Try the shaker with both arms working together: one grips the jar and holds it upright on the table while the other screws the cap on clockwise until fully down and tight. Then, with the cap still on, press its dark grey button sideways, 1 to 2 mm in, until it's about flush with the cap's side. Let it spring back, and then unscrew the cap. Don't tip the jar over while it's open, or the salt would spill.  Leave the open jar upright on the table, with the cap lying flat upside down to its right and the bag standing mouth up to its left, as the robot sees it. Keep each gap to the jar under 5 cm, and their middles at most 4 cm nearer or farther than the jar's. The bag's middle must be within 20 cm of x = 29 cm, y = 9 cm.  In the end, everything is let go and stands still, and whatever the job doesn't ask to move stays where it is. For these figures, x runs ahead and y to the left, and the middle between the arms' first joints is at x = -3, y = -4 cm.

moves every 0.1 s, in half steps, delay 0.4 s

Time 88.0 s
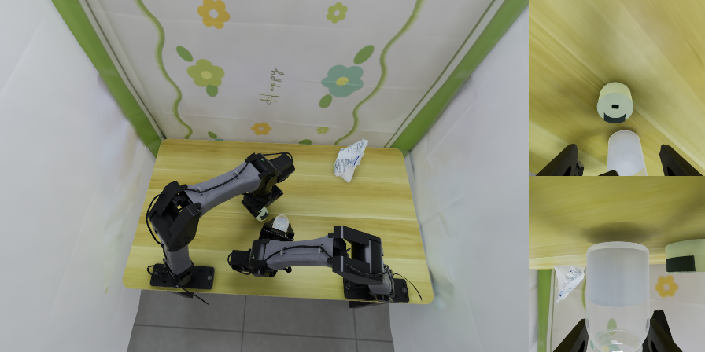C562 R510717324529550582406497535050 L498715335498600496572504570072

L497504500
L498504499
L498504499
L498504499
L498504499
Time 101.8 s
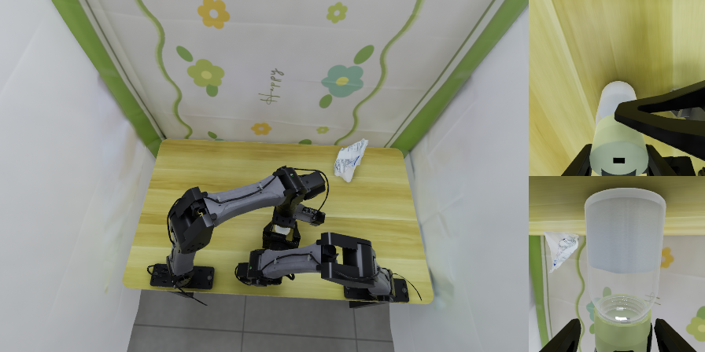C562 R512711324527525593404500528065 L513712324502600505479505402045

L502500504
L502500504
L502500504
L502500504
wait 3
R500498500501500498478
R500498500501500498478
R500498500501500498489
hold
hold
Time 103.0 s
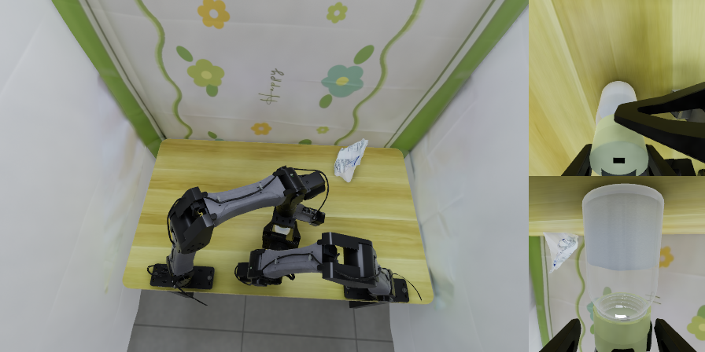C562 R512711324526525593404499528060 L513712324502600505479505402045

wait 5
R503498500500500497522
R502498501500500497522
R499500502500498497512
R494504501
R493504499
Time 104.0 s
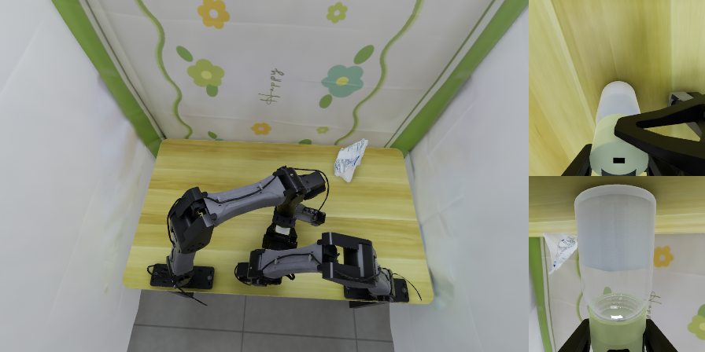C562 R512711324526525593404498528050 L513711324503600504479505402045

R494504501
R494510501493498505500
R494516501487500507500
R496524499476500511500
R500530497466502514500
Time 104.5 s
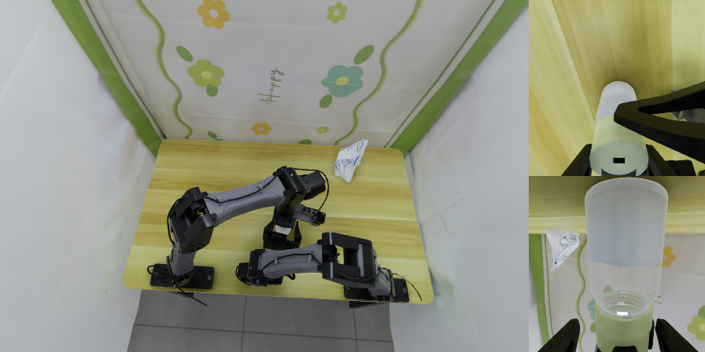C562 R513710324527525593404500528067 L513712324503600505479505402045

R502536497460502515500
R501542498458502515500
R500546497464502513500
R498548496471500511500
R497538495480500510500
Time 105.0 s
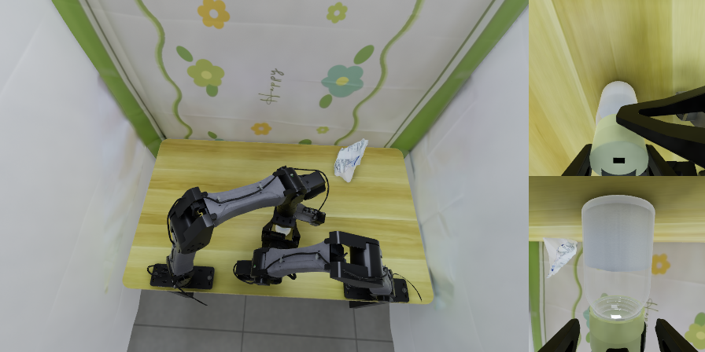C562 R511712323525531592403501526067 L513712324503600505479505402045

R499528494485500509500
R498516496490502510500
R501512498491502508500
R501510498492502507500
R501510498494502508500
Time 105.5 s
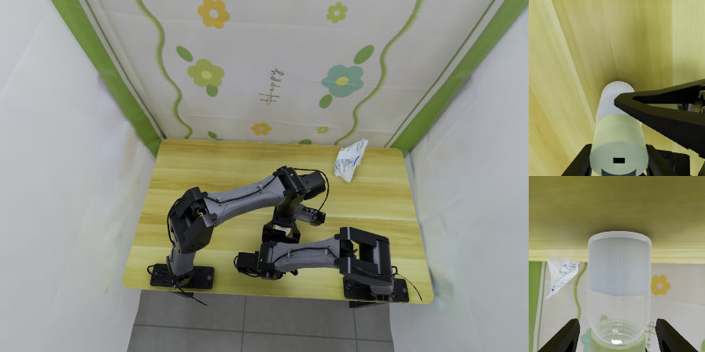C562 R511717324524547585404502526067 L513712324503600505479505402045

R501508498494502508500
R500504500496502505500
hold
hold
hold
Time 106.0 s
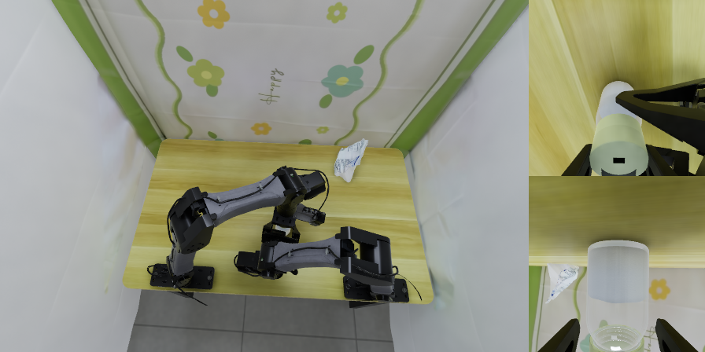C562 R511718324523550583404501526067 L513712324503600505479505402045

hold
R500500500502500501467
R500500500502500501466
R500500500502500501483
R500500500500500500484
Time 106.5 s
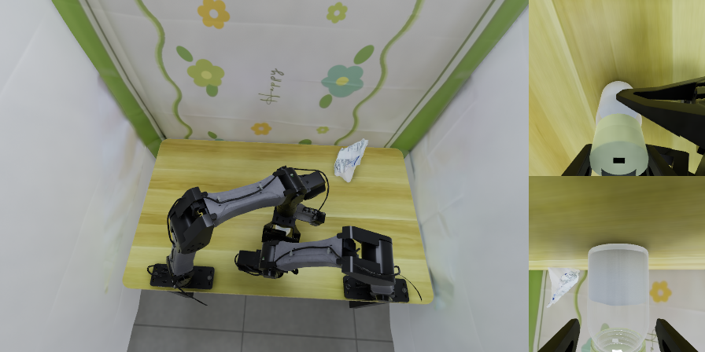C562 R511719324523552582404500527067 L513712324503600505479505402045

R500500500500500500484
R500500500500500500484
L501500498500486500490
R500502500 L501500498500472500490
L501500498500456500490
L501500498500448500490
L501500498500438500490
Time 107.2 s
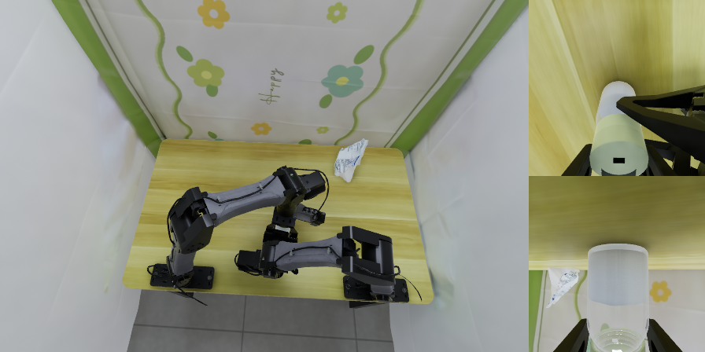C562 R511719324523552583404500527050 L513712324503600505480505402045

L501500498500430500490
L501500498500412500490
L502500497501396498490
L502500497503378500490
L502500497503366500490
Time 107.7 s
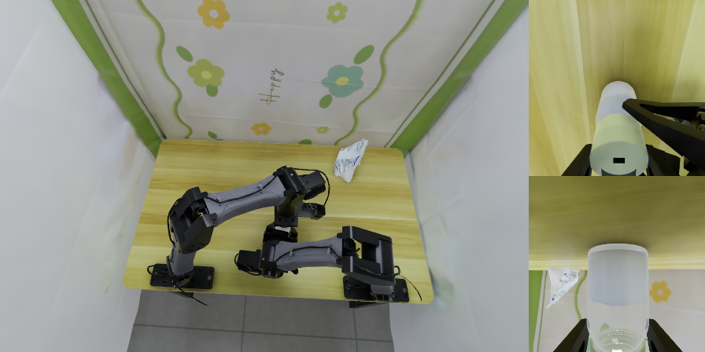C562 R511719324523552583404500527050 L513712323501600505505505400045

L501498498503358500490
L501498498504354501490
L501494498503360502490
L502490497503370502490
L502482497503396502490
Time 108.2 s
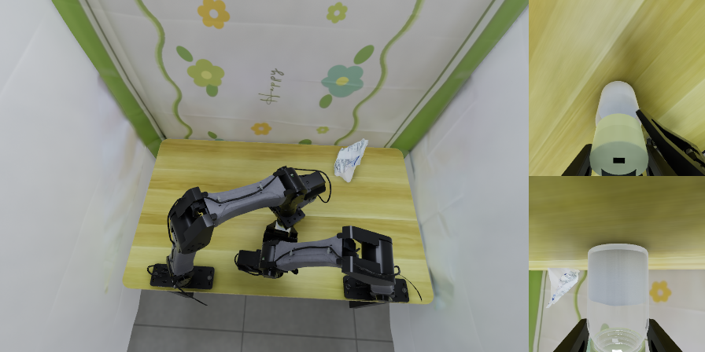C562 R511719324523552583404500527050 L513711322498600504567504425045

L502474497504418501490
L502464497504448501490
L502456497504470501490
L502466497504486501490
L501480493502494501490
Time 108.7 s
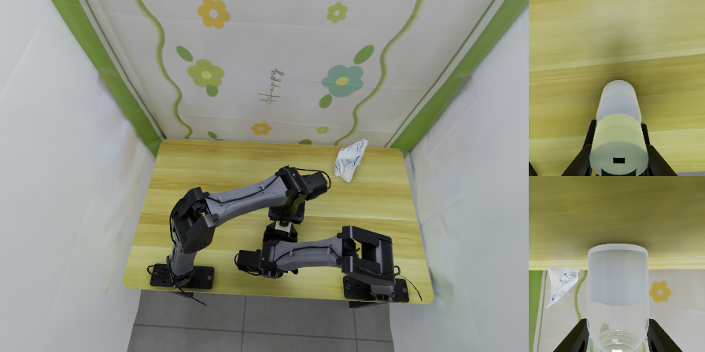C562 R511719324523552583404500527050 L514710322494600501600506493045

L499494489
L503496490
L505496491
L506496492
L506496492
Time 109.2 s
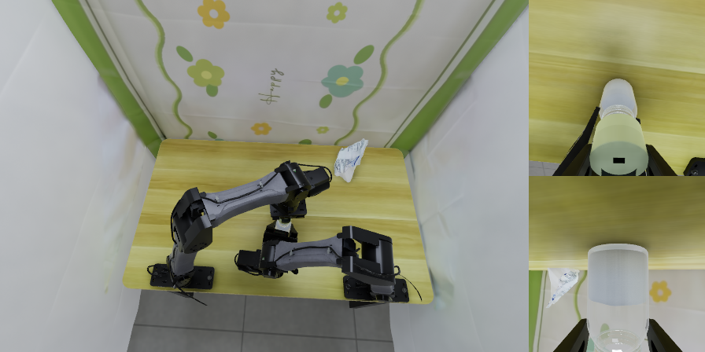C562 R511719324523552583404500527050 L514705322494600502599506511045

L508496493
L505498497
hold
hold
hold
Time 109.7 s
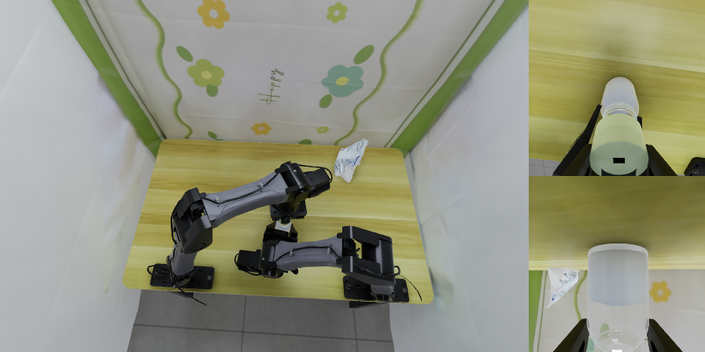C562 R511719324523552583404500527050 L514705322493600502599506512045

R500502500500500500530 L493476509499500494490
R500502500500500500530 L485452519500502487490
R500500500500500500521 L472442526497508459490
R497498500 L459436529495512432490
R490476477 L456436524495518409490
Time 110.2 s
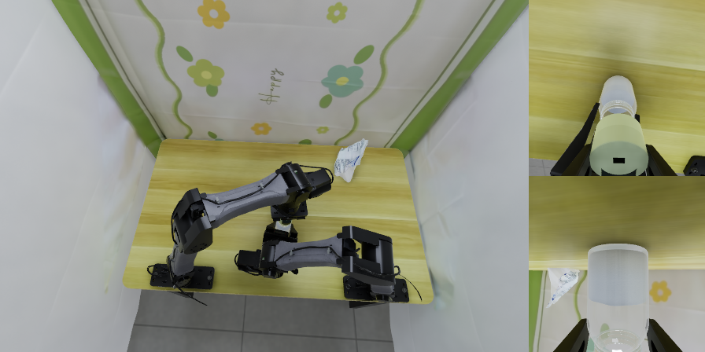C562 R511719324523552583404499527054 L515704321494600502599506511045

R485452455 L480436522498524392490
R496422441483520525500 L505444522501530386490
R512404433464540546500 L517448524503534383490
R543408455444562568500 L523438523506534380490
R560412469432574584500 L524426519511536376490
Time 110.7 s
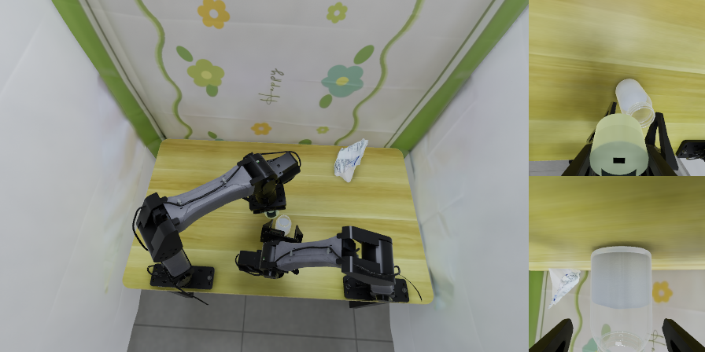C562 R512719323523552583404499528079 L502698326515599499598485514045

R568428482423582592500 L527410514516534373490
R556444480420582595500 L528402509519532372490
R541454471418578598500 L537396501522528382490
R532460466415574601500 L542390498523524390490
R518458471417566608500 L545386492524520405490
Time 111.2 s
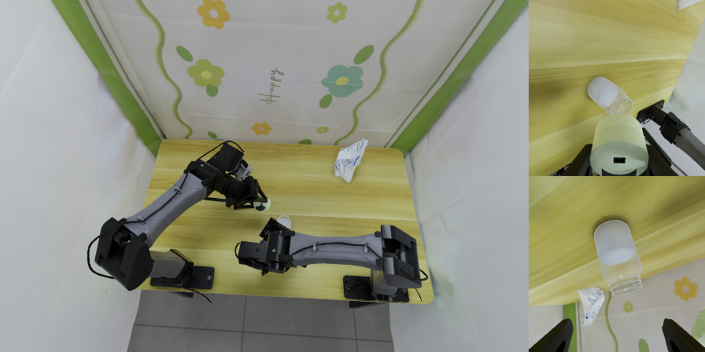C562 R515703317517578561421474556079 L495697331566574491575435516045

R498448480423560620500 L542386492524516412490
R468438495440544628500 L540394485521516418490
R447430509457530632500 L539406480519514421490
R426426526478512628500 L531418471518516432490
R418418540495502623500 L520422462520516442490
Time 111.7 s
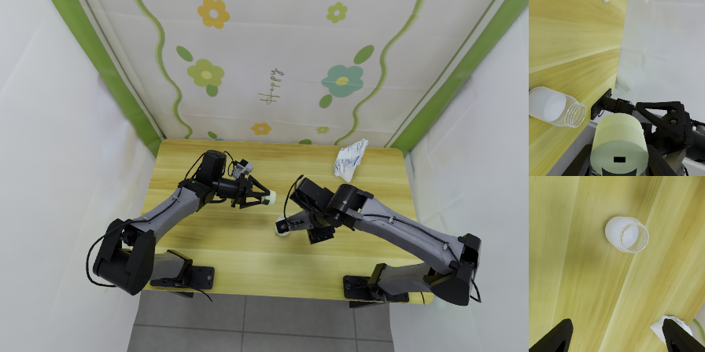C562 R531694320489597521476477594079 L500693333593536489537409516045

R415412550510496620500 L509424456523516452490
R421402555520494617500 L499430456525514459490
R424396555526494609500 L494438459526512470490
R425388556532494602500 L489448466527510478490
R423390546533492582500 L488460470525508484490
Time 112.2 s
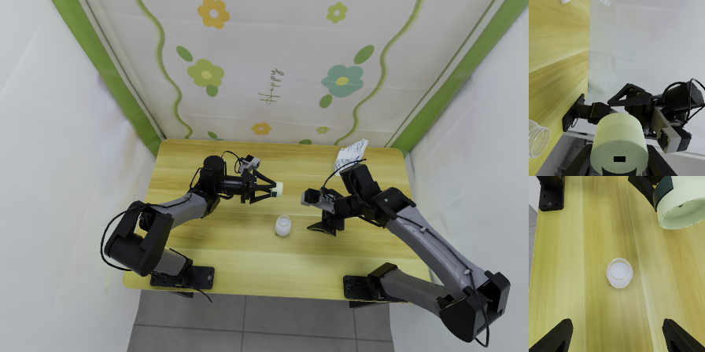C562 R532693324429570508517506598079 L506688337599511491513402518045

R419406538528492565500 L489470471523508487490
R419422525524492547500 L489476471521508489490
R422426512524492534500 L490478474519508492490
R451432510521496524500 L493480479516506492490
R472442513521500519500 L496482486513504493490
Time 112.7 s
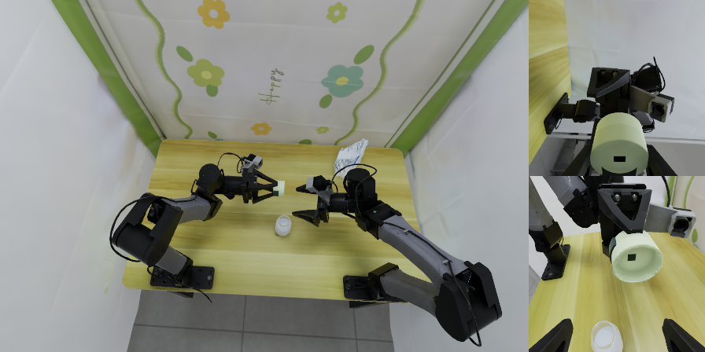C562 R523690333406531515520510598079 L507682336599500489502401515045

R486444514519502515500 L496484492512502494490
R487450513517502514500 L498488496508500496490
R489454511516500512500 L498494499
R488456509516500512500
R489460507515500510500
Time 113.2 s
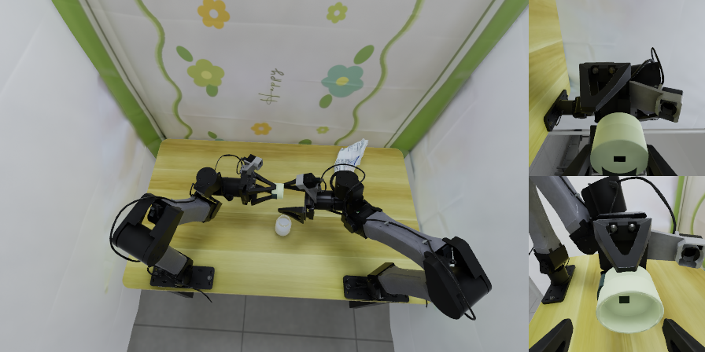C562 R511687335402516512514511598079 L506681333599498485499400510045

R492468507512500507500 L500504503
R495476506509500505500 L500504503
R499490504 L500504503
L500504503
R500506500 L500502503
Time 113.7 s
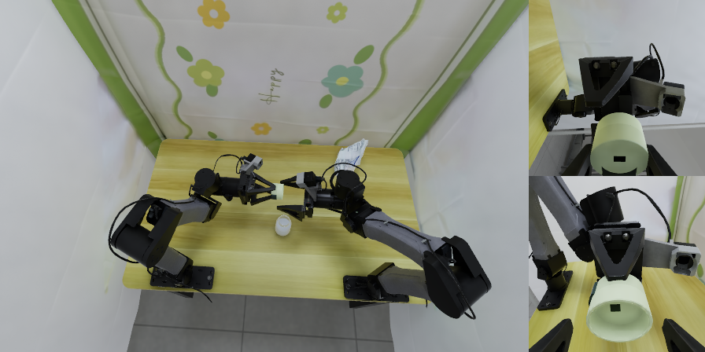C562 R510682336402511513514506599079 L506679332599497484498400506045

R500504500
R500504500 L500502503
R500504500
hold
hold
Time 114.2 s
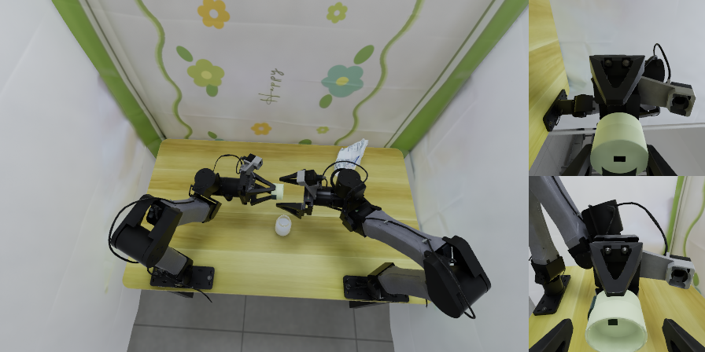C562 R510680337401509514514503599079 L506679332599497484498400505045

hold
hold
hold
hold
hold
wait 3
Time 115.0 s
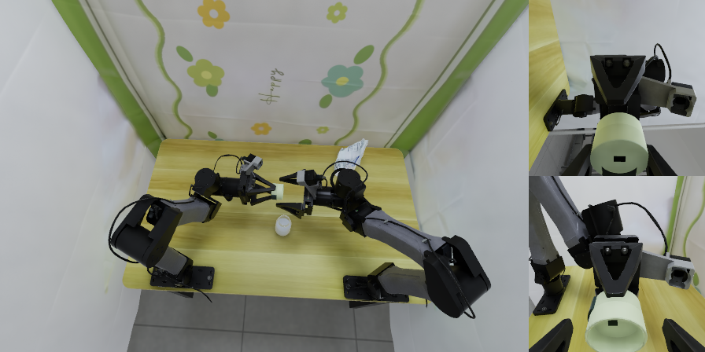C562 R510680337401509514514503599079 L506680332599497484498400506045

R501502498498500499460
R501502498498500499460
R501502498498500499475
R500502500498500499490
R500502500498500499491
R500502500498500499491
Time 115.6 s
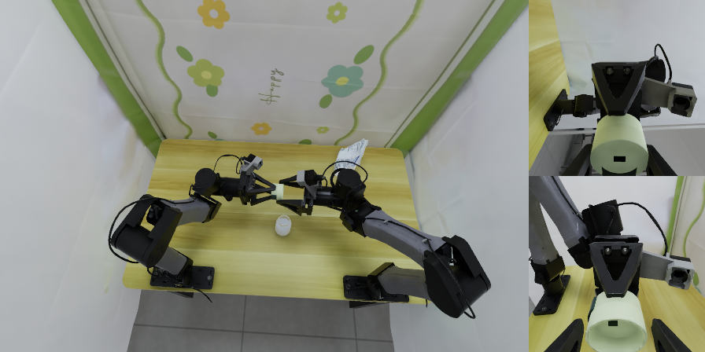C562 R510680337401509514514503599052 L506680332599497484498400506045

hold
hold
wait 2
L500500500500500500524
L500500500500500500524
L500500500500500500516
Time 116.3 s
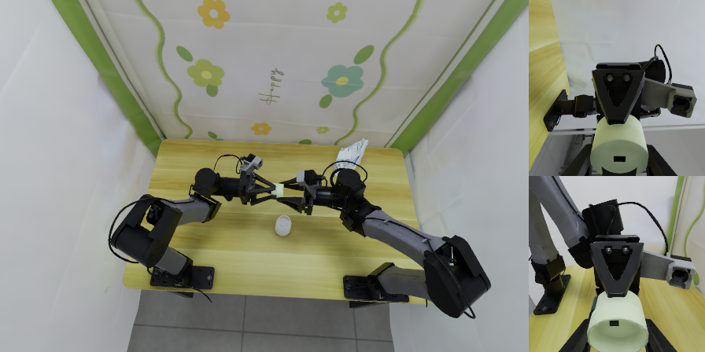C562 R510680337401509514514503599044 L506680332599497484498400506045

R500492500
R500490500
R500490500
R531488494 L472502506503492510500
R561488490503502502490 L443506511506484518500
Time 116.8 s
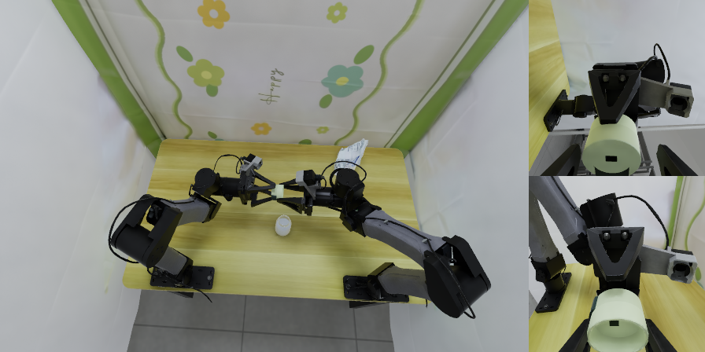C562 R510681337402511514514506599044 L506680332599497484498400506067

R584506480478524483490 L407508518512476530500
R595536463450542460490 L387522521513474541500
R577570457422558444490 L384534521509476550500
R568598469405572430490 L377532523510478556500
R559612477393582423490 L361520521515478558500
R570618479391592419490 L343506512523476561500
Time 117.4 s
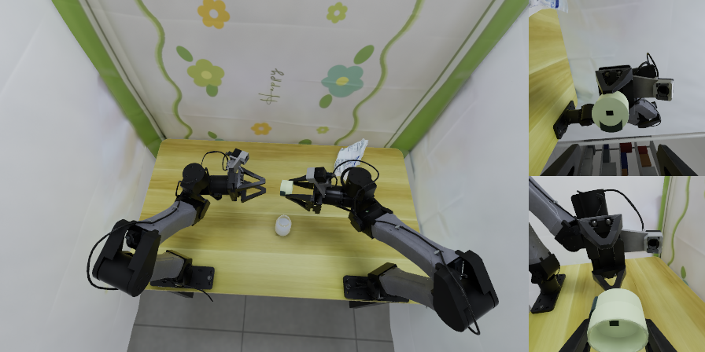C562 R518677337403512521522506597044 L497676335600503498503400496067

R580620479392596415490 L331496505528476565500
R590616476396600413490 L324492501531474568500
R593616469400600414490 L323494498530474569500
R596614459404598415490 L331498495525476568500
R586630453417584424490 L356504489520482562500
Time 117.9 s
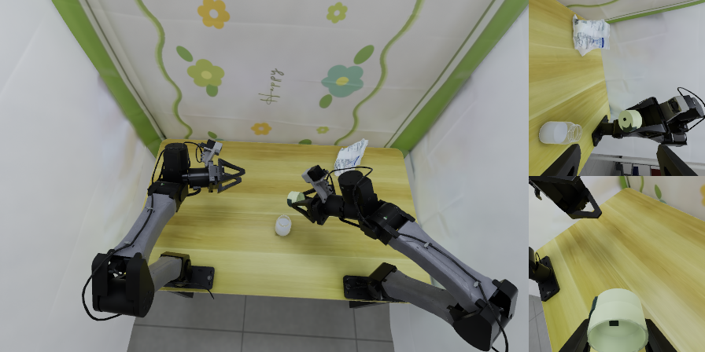C562 R525685329428560535563533571044 L480678345595527518529405490067

R575640450429572434490 L389508489515488552500
R553630455455548454490 L414506496510492539500
R536616464474530472490 L425498507512492530500
R528594471486516482490 L457496507508498516500
R516578482493510489490 L482496504503502505500
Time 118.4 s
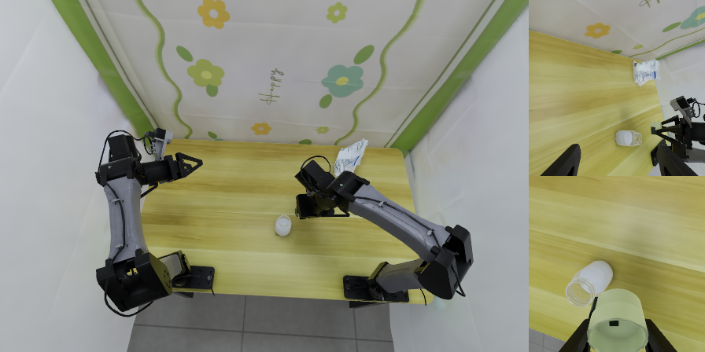C562 R534705326481597512598518510044 L447674351569554548568429482067

R513566490496508492490 L497494500
R514564488496506492490 L500492500
R518550486495504491490 L502492501498500493500
R520538485495504491490 L502490501496500492500
R522526485495504491490 L502490501498500493500
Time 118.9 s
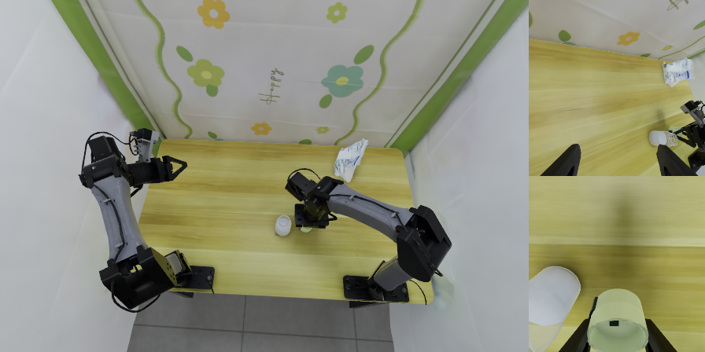C562 R537721322494600500600506494044 L435676352556562555581444481067

R525524481493504489490 L502492501498500493500
R527524478493504487490 L506494499499502494500
R527524478493504487490 L506494499
R525520481491502488490 L506494499
R518512486493502492490 L504494501
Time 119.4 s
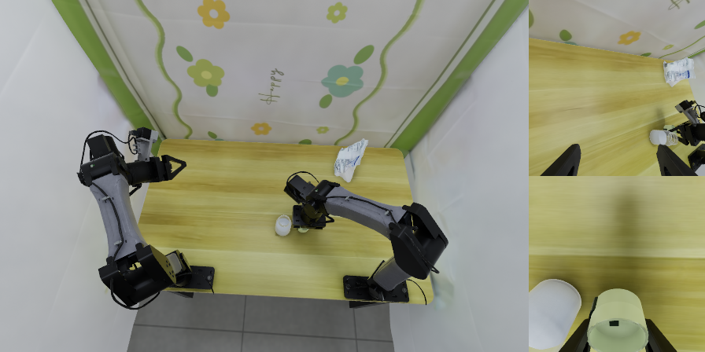C562 R536727323492600502599508493044 L435675352555563555581445482067

R512506491495502493490 L502496501
R511502493 L502498501
R509500495
R508500493
R507498495
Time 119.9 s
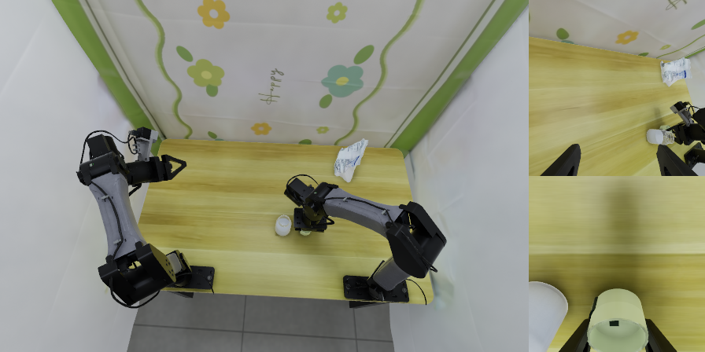C562 R538729321496600500600504492044 L435675352557562554580443481067

R502498497
R501500498
hold
hold
hold
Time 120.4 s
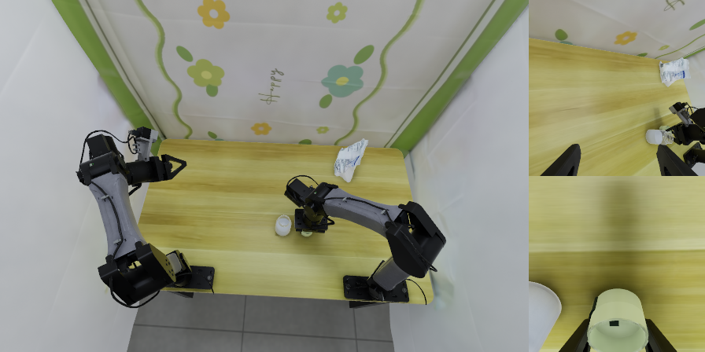C562 R539729320498600498600502491044 L435674352557562554580442481067

R499498502502500501514
R499498502502500501513
R499498502502500501509
hold
hold
hold
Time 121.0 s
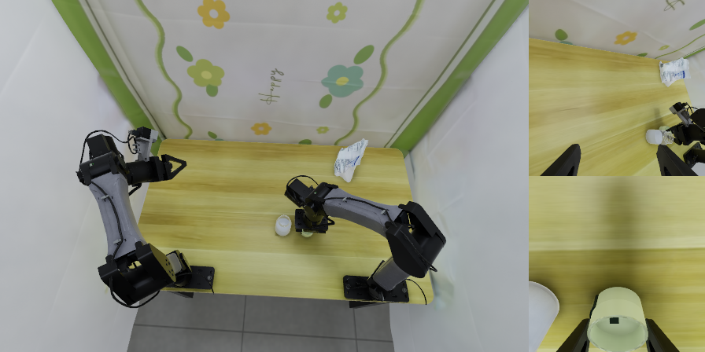C562 R539729320498600498600502491052 L435674352557562554580442481067

R499470502
R499442502
R507400513
R511366529505504504500
R533358549505506504500
R561370561502510501500
R582394570500510497500
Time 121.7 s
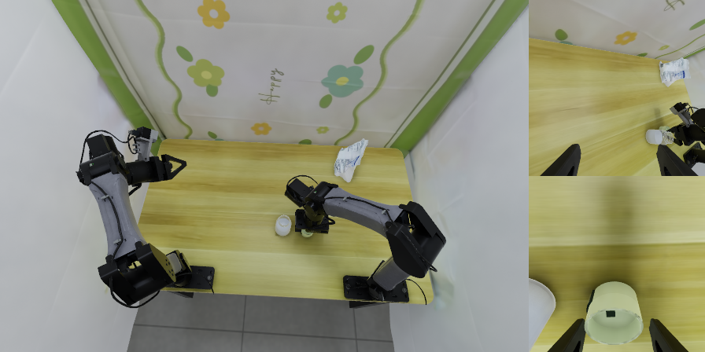C562 R540729319500600496600500491057 L435674352558562554580442481067

R588410572502508494500
R588436579507504491500
R589460588513504487500
R590484596518502484500
R591492607525502481500
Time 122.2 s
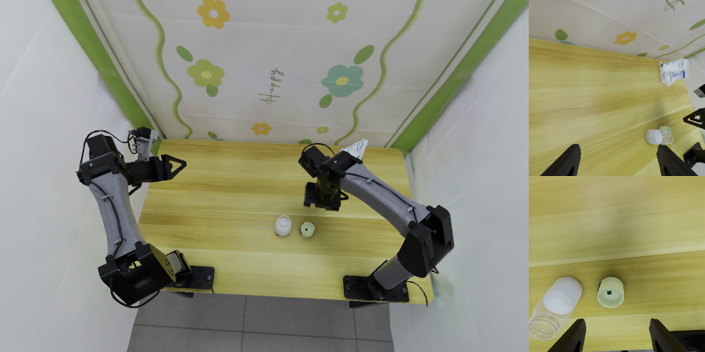C562 R546704333496600502598504481057 L435674352558562554580442481067

R588492618532502482500
R585490635541502484500
R583488647545504485500
R584486652548504484500
R584484655549504483500
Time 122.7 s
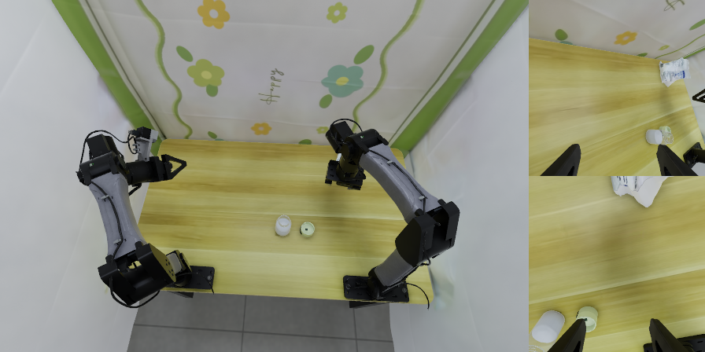C562 R564699348505600508596497472057 L435674352558562554580442481067

R584482655549504483500
R571478640545504485500
R559474623543502488500
R537470592535500492500
R520470569528498494500
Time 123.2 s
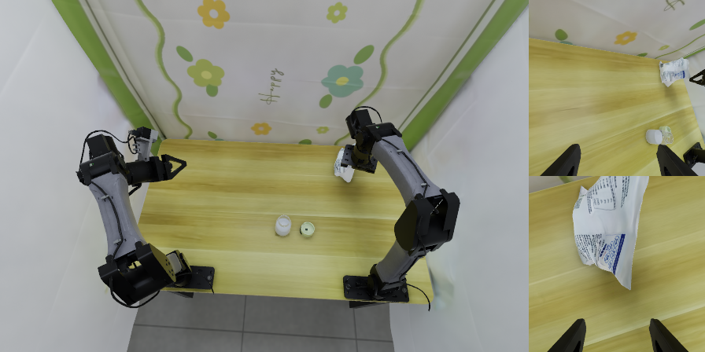C562 R582701367517596524593492465057 L435674352558562554580442481067

R511470554524496496500
R507474549520498498500
R507474543517498498500
R508476542517498498500
R507478536514498498500
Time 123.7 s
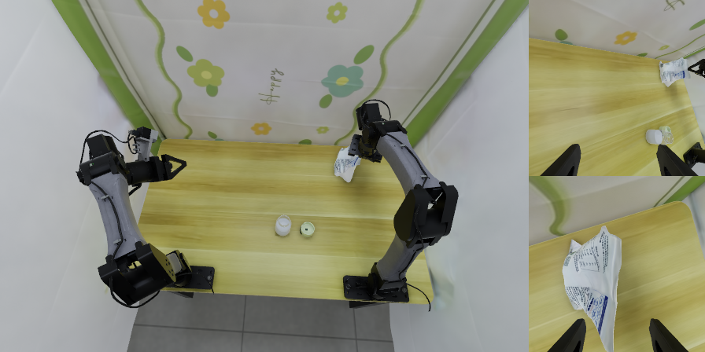C562 R589702379523591534592492462056 L435674352558562554580442481067

R506486525511500499500
R503492515506500499500
R499498507
hold
hold
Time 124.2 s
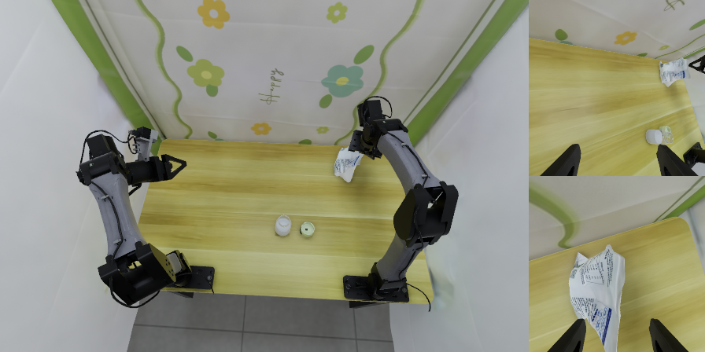C562 R590699383523589540592493462056 L435674352558562554580442481067

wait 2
R500524500500504500500
R499546502500508500500
R497568500500508500500
R495588493496510502500
R493584492496508502500
